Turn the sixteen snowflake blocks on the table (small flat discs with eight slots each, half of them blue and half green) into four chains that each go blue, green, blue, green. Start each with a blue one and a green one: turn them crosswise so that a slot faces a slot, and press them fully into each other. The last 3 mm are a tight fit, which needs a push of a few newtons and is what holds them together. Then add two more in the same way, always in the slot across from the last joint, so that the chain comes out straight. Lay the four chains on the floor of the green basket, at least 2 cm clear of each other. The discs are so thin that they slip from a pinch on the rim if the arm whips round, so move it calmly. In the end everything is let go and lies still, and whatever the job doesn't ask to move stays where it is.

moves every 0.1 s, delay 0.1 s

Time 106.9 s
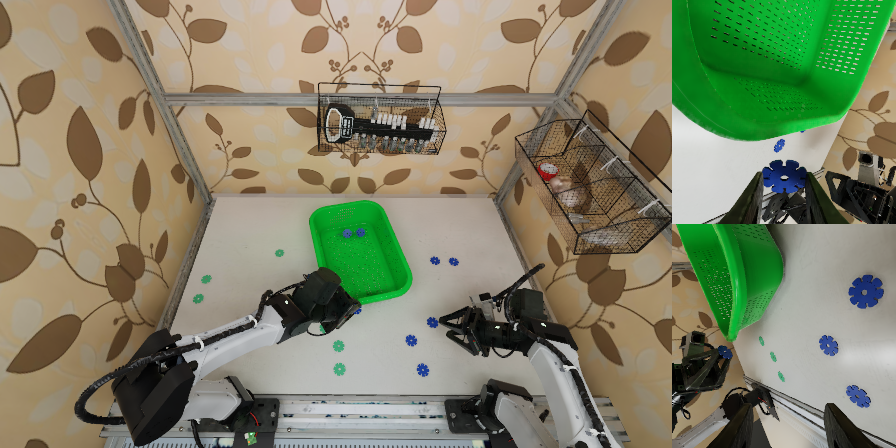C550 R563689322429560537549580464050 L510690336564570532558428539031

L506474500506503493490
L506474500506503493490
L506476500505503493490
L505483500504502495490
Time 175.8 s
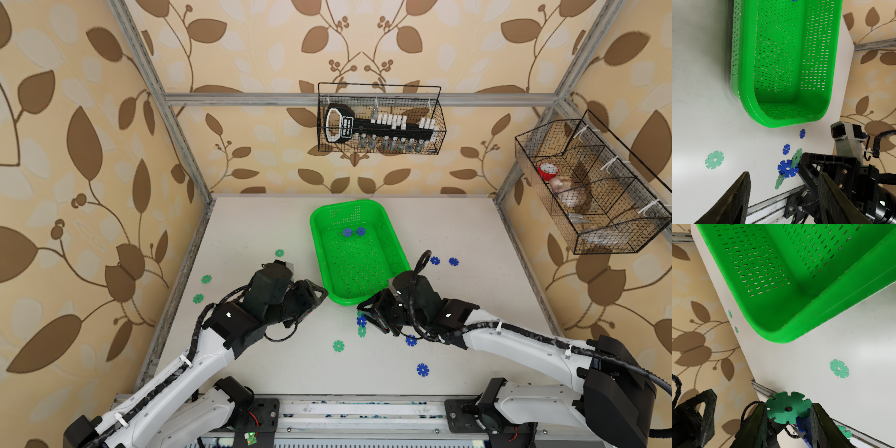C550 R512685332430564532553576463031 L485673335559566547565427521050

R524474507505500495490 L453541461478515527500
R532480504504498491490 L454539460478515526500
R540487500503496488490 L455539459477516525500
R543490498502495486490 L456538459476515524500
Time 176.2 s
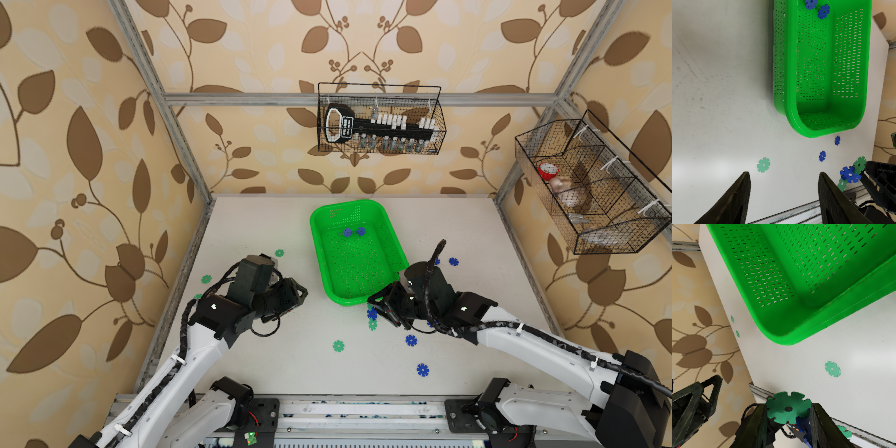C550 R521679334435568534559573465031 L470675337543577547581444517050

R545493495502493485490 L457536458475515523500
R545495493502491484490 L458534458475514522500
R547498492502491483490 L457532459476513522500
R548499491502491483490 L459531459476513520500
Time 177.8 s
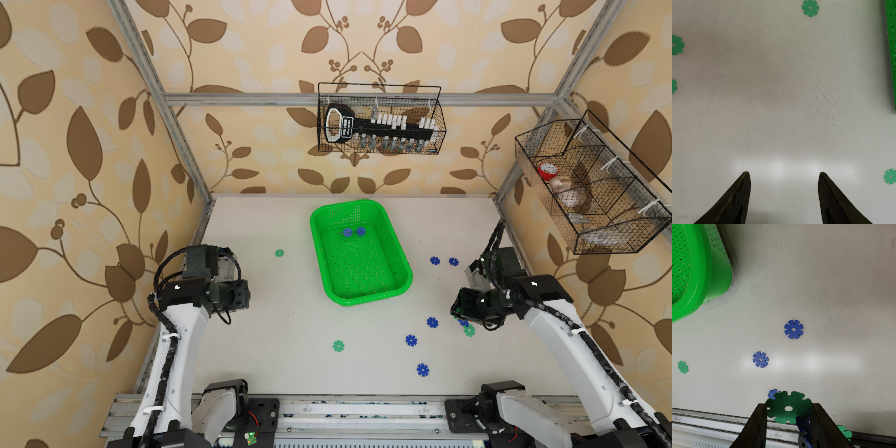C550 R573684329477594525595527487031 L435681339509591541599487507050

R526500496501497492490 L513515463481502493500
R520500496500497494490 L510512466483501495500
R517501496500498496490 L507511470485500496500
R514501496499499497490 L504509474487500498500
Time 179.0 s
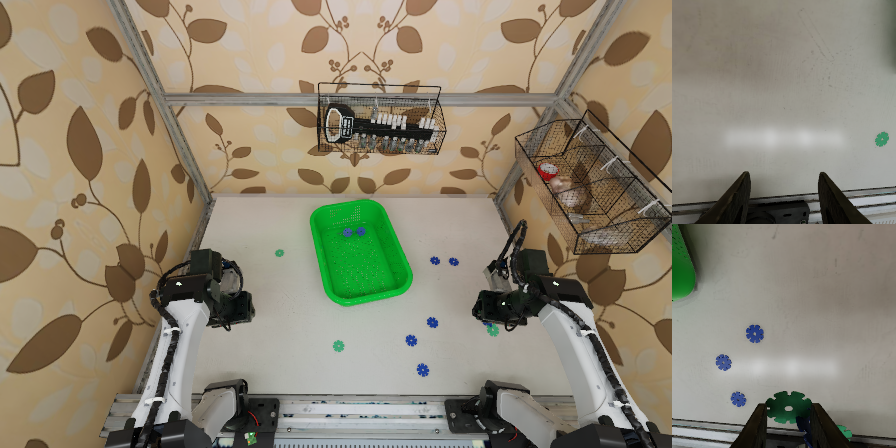C550 R586684328484595527598519491031 L438685329516596523598482507050

R500502496
R500502496
R500502496
R499501497
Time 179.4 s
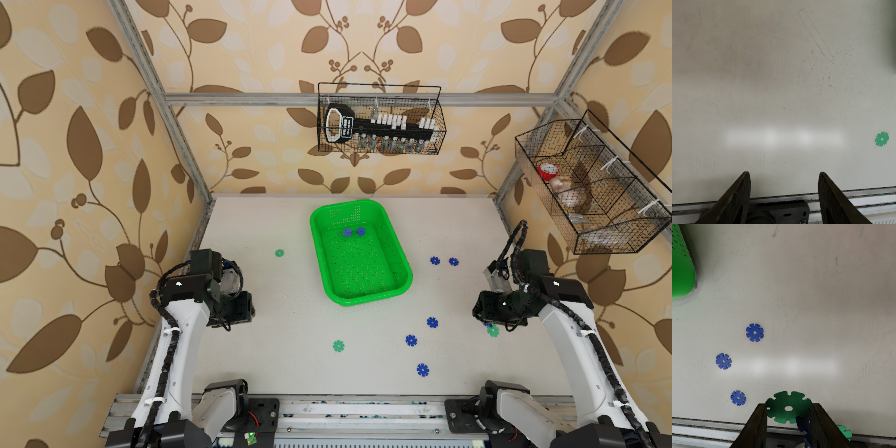C550 R586685328484595527598519491031 L438685329516596523598482507050

R499501498
hold
hold
hold
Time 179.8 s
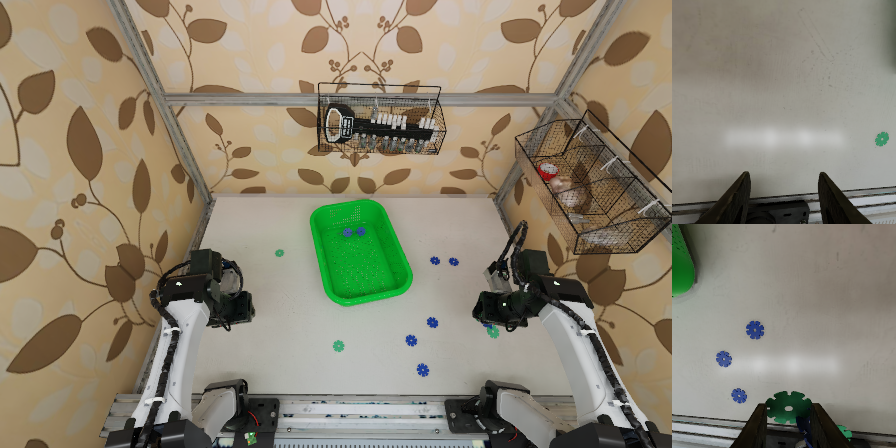C550 R586685327483595526598520490031 L438685329516596523598482507050

R497502498500502505490 L504497499
R494504497500504510490 L510493498
R492504496500506516490 L524494495
R490502497501507519490 L535495492499498501500
R490499499502505516490 L528497493499496500500
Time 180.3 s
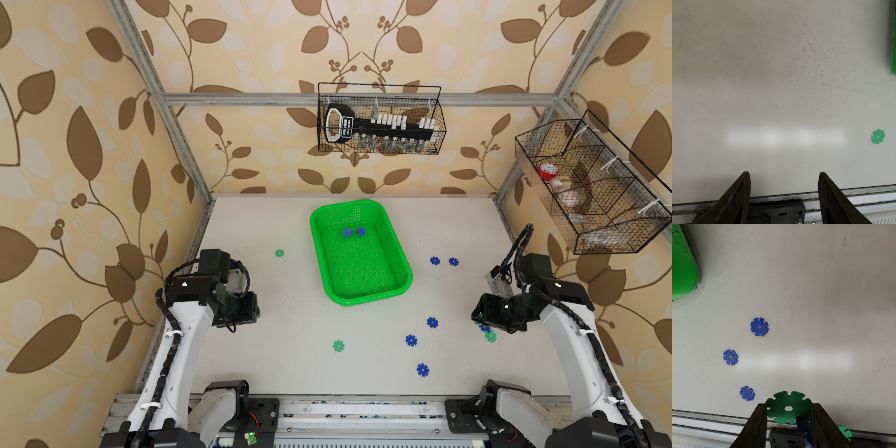C550 R585687326476594524594529484031 L444684328516596523598482504050

R489498500502503515490 L526501493497493501500
R489497500503502515490 L527504493497490502500
R490499499502503516490 L537506492497493502500
R489500498502503516490 L538508492496491502500
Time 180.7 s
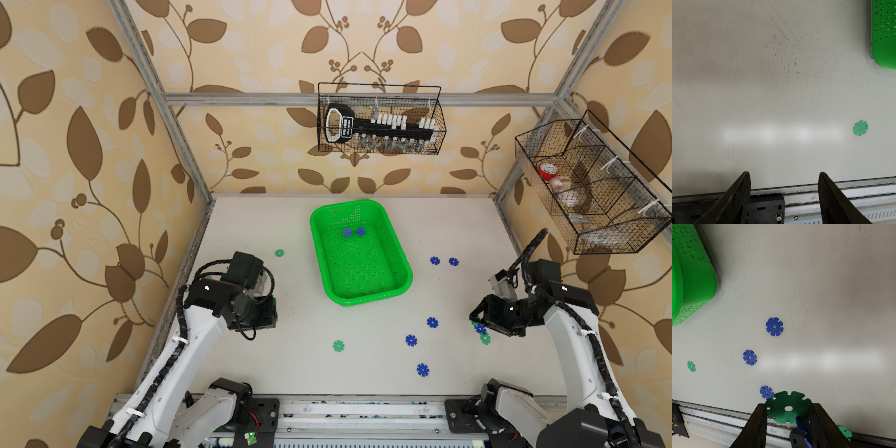C550 R584687326464589527588542477031 L455684325516596521599483503050

R488499498502503517490 L536511494496489503500
R488499498502503517490 L537511495497489503500
R489499498502503518490 L538509496498489502500
R488499498502503518490 L538508498499489502500
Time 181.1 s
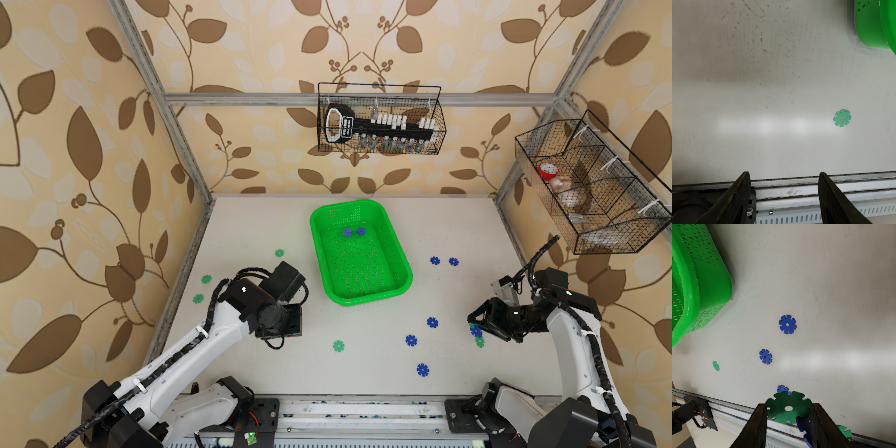C550 R582688325451582530577557471031 L471688320512598515599487505050

R488498498502503518490 L540506499499489502500
R488497498503503518490 L541506499499490501500
R488497498503503518490 L541507498499491501500
R488497498503503518490 L541507496499491501500
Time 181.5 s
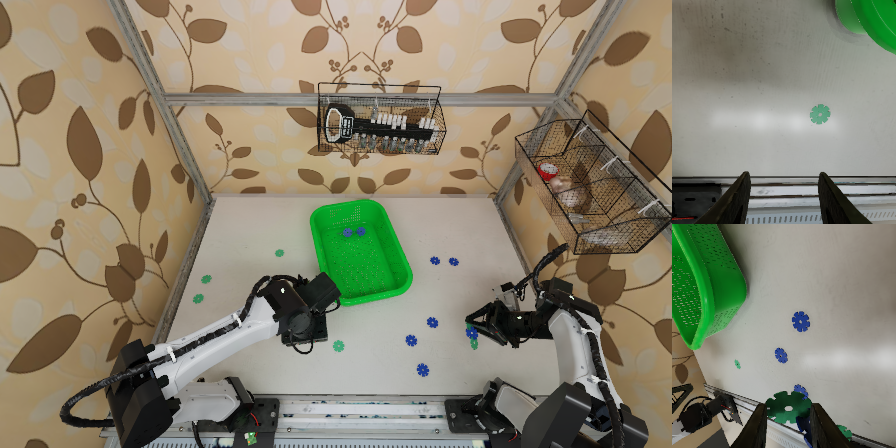C550 R581689324442574533566567467031 L482691318510599513599489510050

R487497497503502516490 L541508495499492502500
R487497497503502515490 L542509495498493502500
R487497497503502514490 L541510495498493502500
R490496498502501511490 L540510495498493502500
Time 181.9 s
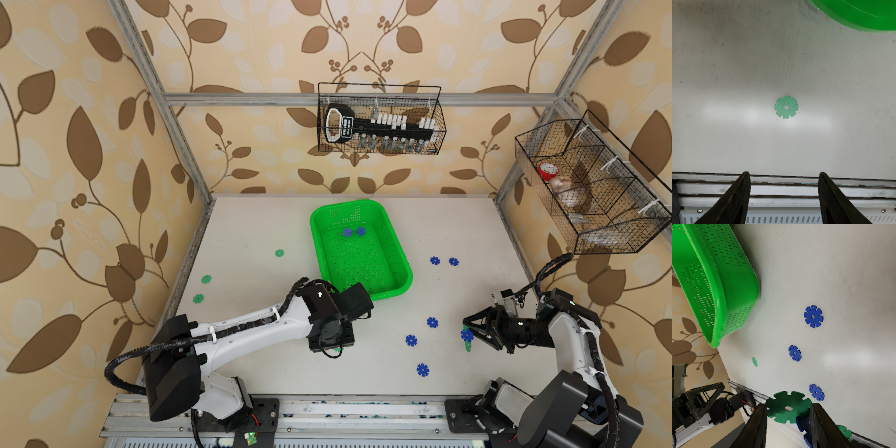C550 R578690323434566536555575464031 L497694316508599510599491514050

R493495499502500508490 L540511493498494503500
R495494500503500505490 L540511493498494503500
R495495499502500504490 L539513492497495503500
R495495499502499503490 L538514492497495504500
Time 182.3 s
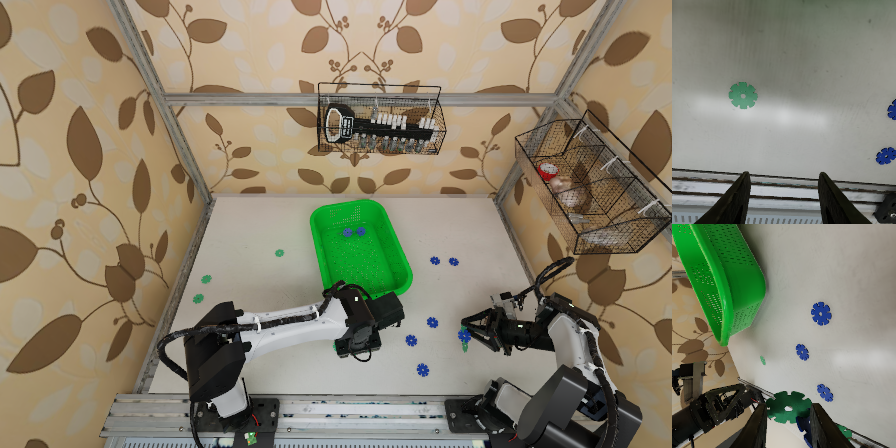C550 R577690323431562538550579463031 L511698313506599508598492518050

R496495499502499503490 L537514491497495504500
R497496499 L537515489496496504500
R497497499 L535516487495496505500
R498498499 L533516487494496506500
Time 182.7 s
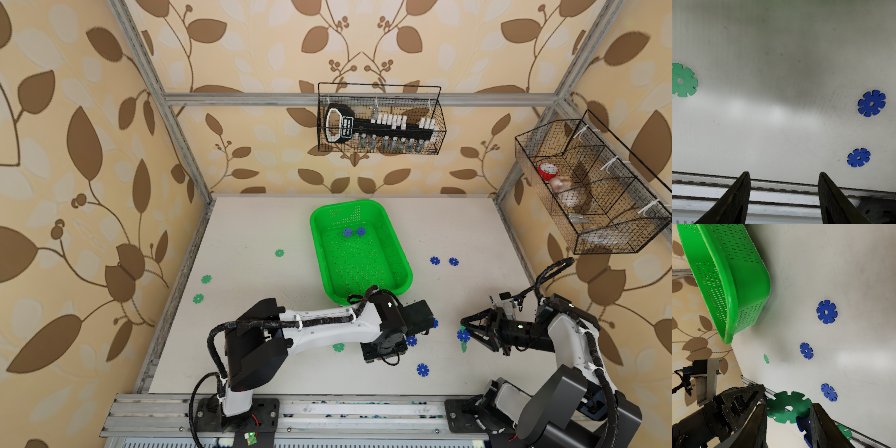C550 R576689323429559538548580465031 L528702311506600507598493521050

R499499500 L533518486494496506500
L531519485494496507500
L529520485494497507500
L515515487494498507500
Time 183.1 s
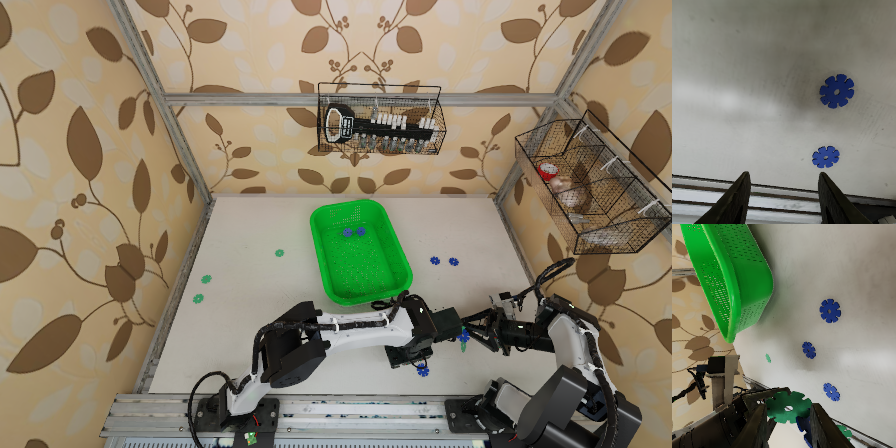C550 R576689323429559538548581465031 L543707309505600504597494524050

L510516488495498507500
L507515489496498507500
L511516490496499506500
L509517489496499506500
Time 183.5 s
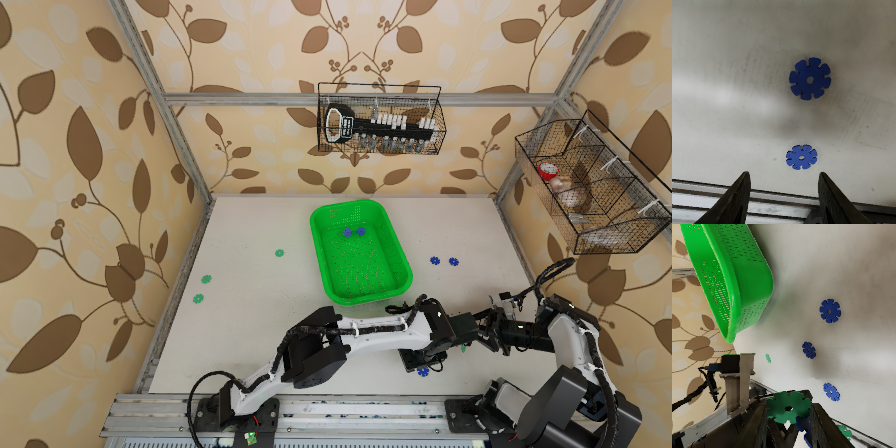C550 R576689323429559538548581465031 L549710308505600502597495525050

L503515489496500507500
L500513491497499507500
L498512492497500506500
L496513492497500506500
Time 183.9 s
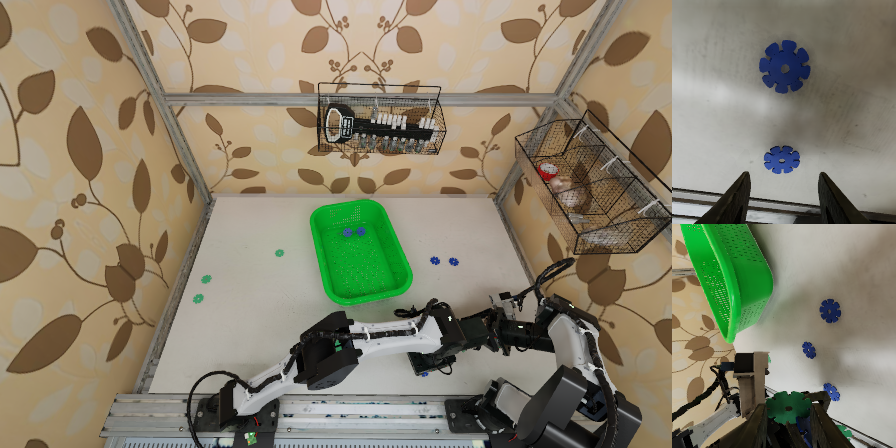C550 R576689323429559538548581465031 L554713307504600501597495526050

L496513493497500506500
L497514493497500506500
L498513493497500506500
L495512492497500506500
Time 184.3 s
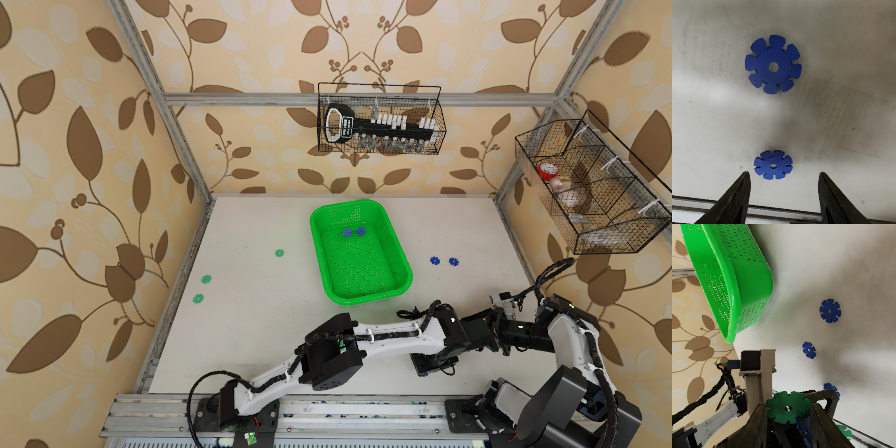C550 R576689323429559538548581465031 L556715307504600501596496526050

L493510492497500506500
L491508492498500506500
L491507493498500505500
L491507493498500505500
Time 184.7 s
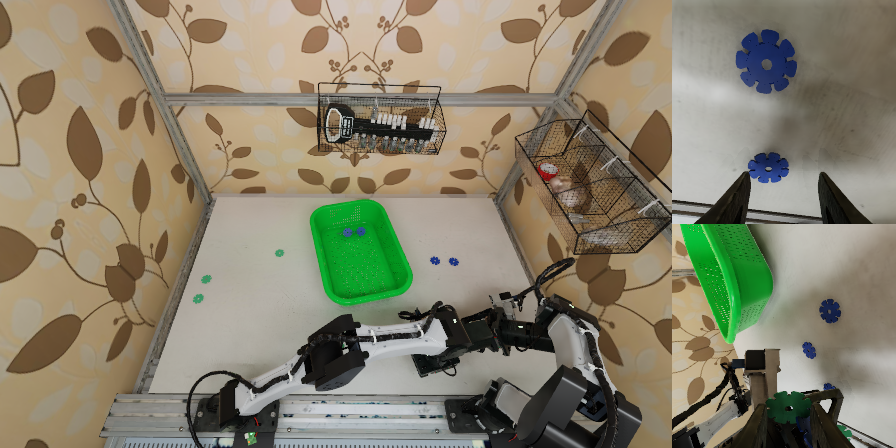C550 R576689323429559538548581465031 L557716307504600501596496526050

L491507494498500505500
L491507494498500505500
L492507495498500505500
L495505497498500503500
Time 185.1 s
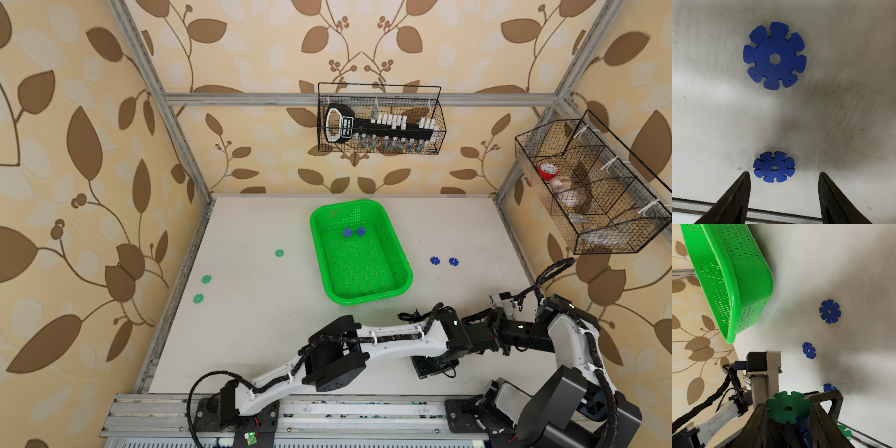C550 R576689323429559538548581465031 L555717305500600500597500526050

L498502499
hold
L501497501
L502497501
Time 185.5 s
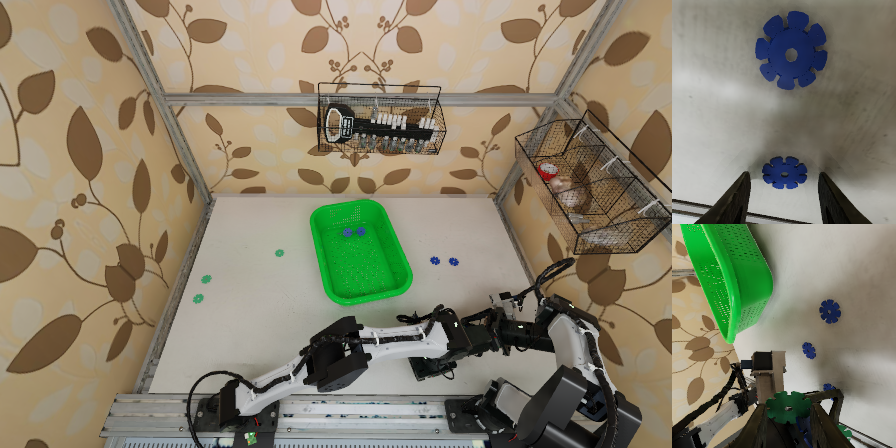C550 R576689323429559538548581465031 L555718305499600499597502526050

L502497501
L502497501
L501498501
L501498501
L501498501
L501498501
L501498501
L500499501
L500500501
L500501501
L500502500
L500504500
L499505500
L498506500
L497507499
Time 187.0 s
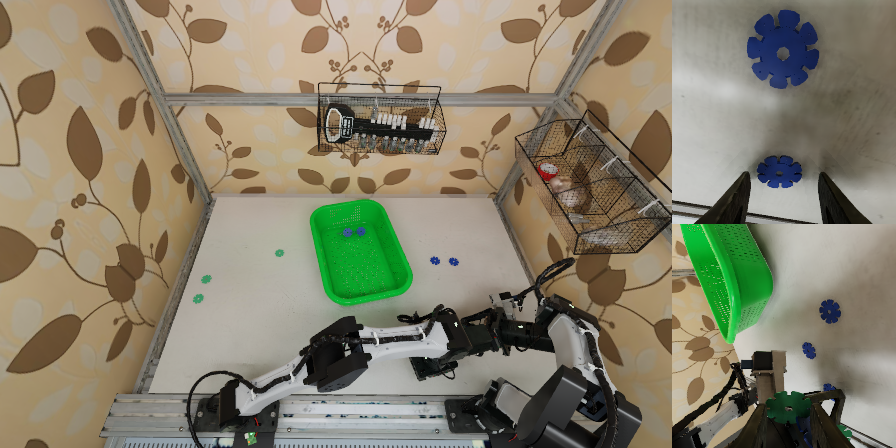C550 R576689323429559538548581465031 L555719305500600499597501526050

L498505499
L498504500
L498503500
L498503500
L498503499
L498503500
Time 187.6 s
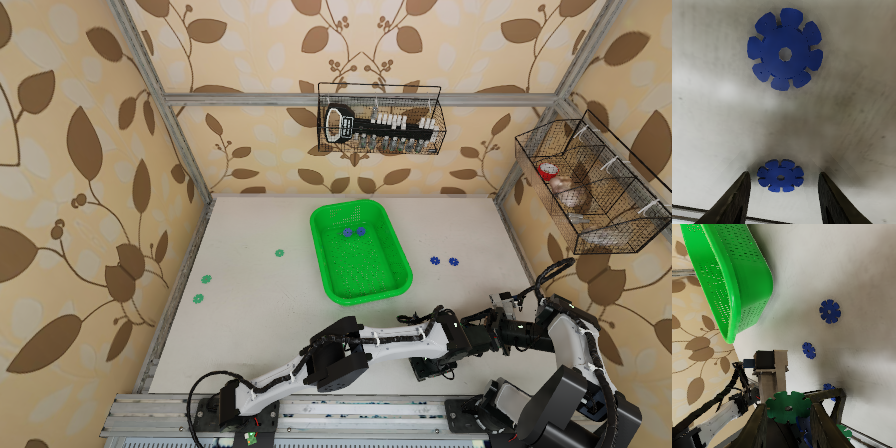C550 R576689323429559538548581465031 L555719305499600499597501526050

L498503500
L498503500
L498503499
L498503499
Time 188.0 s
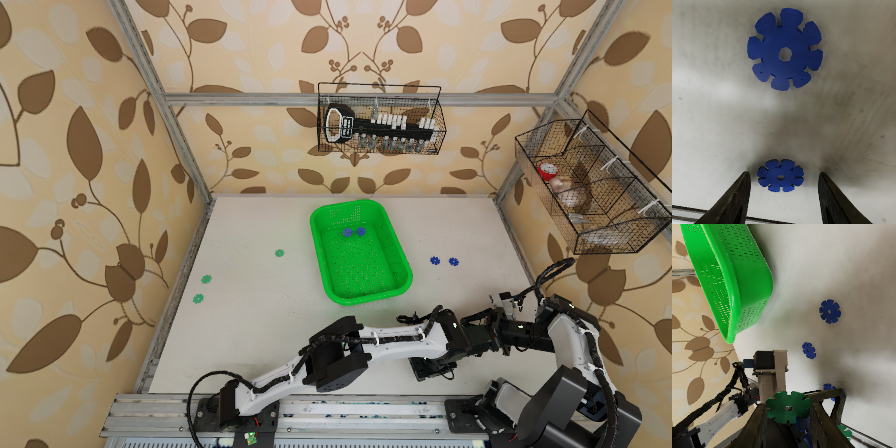C550 R576689323429559538548581465031 L555719305500600499597500526050

L498503500
L498503500
L498503500
L498503499
L498503499
L498503500
L498503500
L498503500
L499503499
L499503500500500501492
L498503500500500501492
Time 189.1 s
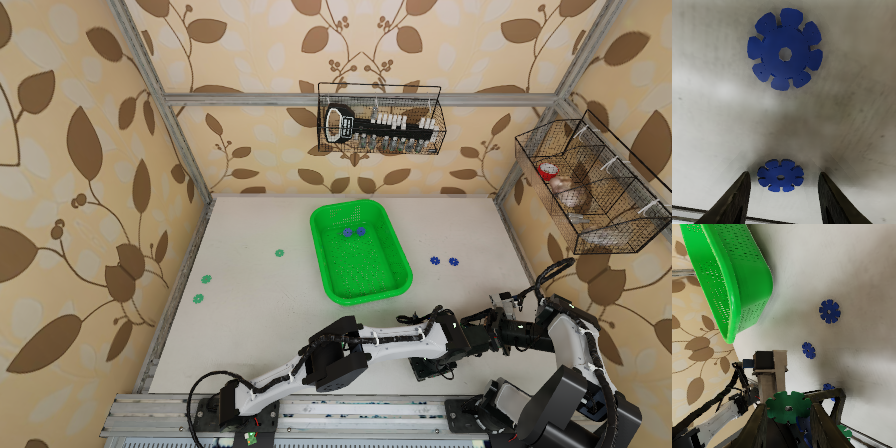C550 R576689323429559538548581465031 L555719305500600499597500526049

L500502500500500501484
L502502501501500500484
L502502501501500500484
L502502501501500500488
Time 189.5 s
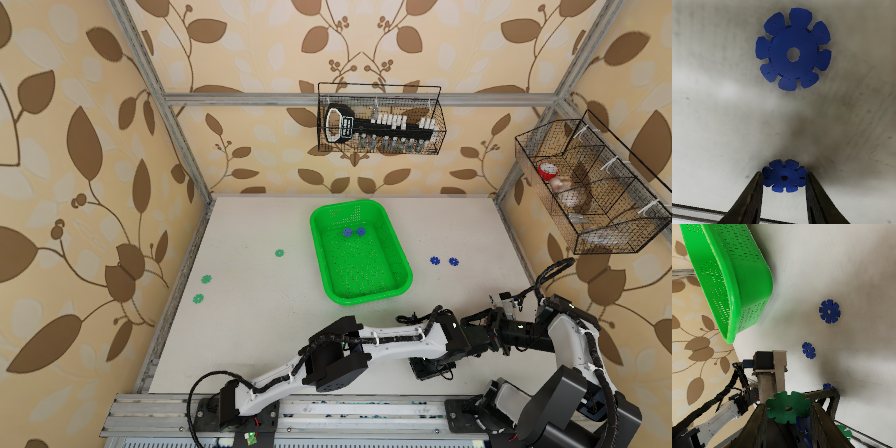C550 R576689323429559538548581465031 L554719305499600499597501526032

L502502502501500500492
L502502502501500500492
L502502502501500500492
L502502501
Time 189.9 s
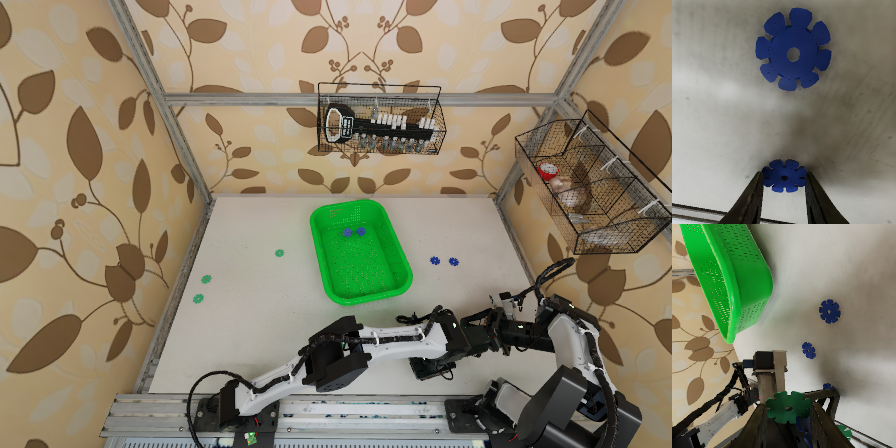C550 R576689323429559538548581465031 L554719305499600499597501526032

L502499501
L502495502
L501493502
L501490501
L495483502501500498490
